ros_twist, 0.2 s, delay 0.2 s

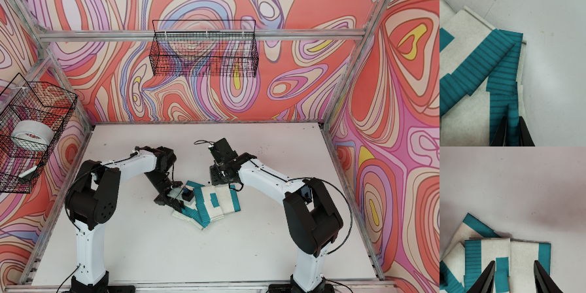R 378 -60 105, 45 21 -87, 22 -97 -12, 41. L 281 87 40, -38 -45 -81, -86 50 13, 12. Camera -123 -55 887, 63 0 -77, -1 -100 0

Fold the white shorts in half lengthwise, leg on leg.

right_twist: {linear: {x: 0.000, y: 0.000, z: 0.000}, angular: {x: 0.00, y: 0.00, z: 0.00}}
right_gripper: {position: 0.040}
left_twist: {linear: {x: -0.023, y: 0.010, z: -0.011}, angular: {x: -0.30, y: -0.48, z: -0.01}}
left_gripper: {position: 0.000}
